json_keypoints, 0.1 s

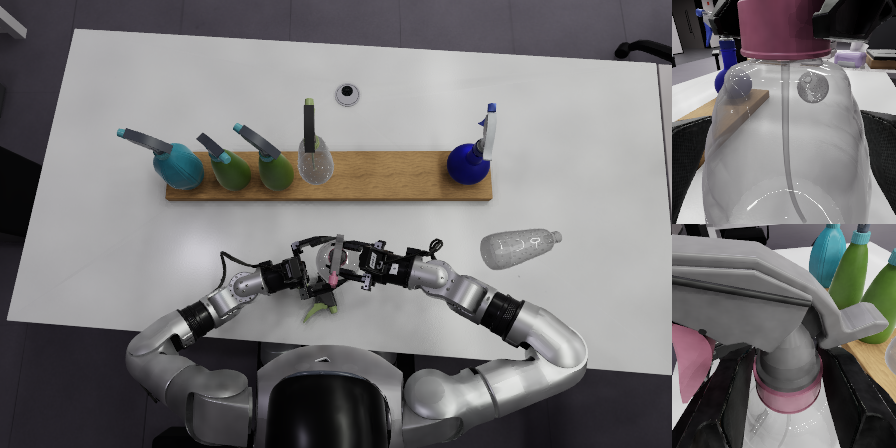R 223 -5 175, 23 93 -27, 97 -25 -1, 33. L 222 -10 129, 30 -95 5, -95 -30 -1, 72. Camera 140 -20 859, 20 2 -98, 1 -100 -2
{"right": {"points": [194.7, -117.3, 207.3, 197.2, 1.2, 175.1, 248.2, -11.7, 174.5]}, "left": {"points": [186.0, 104.0, 122.9, 178.3, -24.1, 128.4, 265.6, 3.4, 129.4]}}

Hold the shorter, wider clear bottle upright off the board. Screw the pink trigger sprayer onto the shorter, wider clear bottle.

{"right": {"points": [195.1, -117.4, 201.5, 188.7, 3.4, 168.9, 258.2, -14.4, 168.2]}, "left": {"points": [184.8, 104.6, 121.4, 195.6, -17.8, 125.9, 246.3, -1.8, 125.8]}}
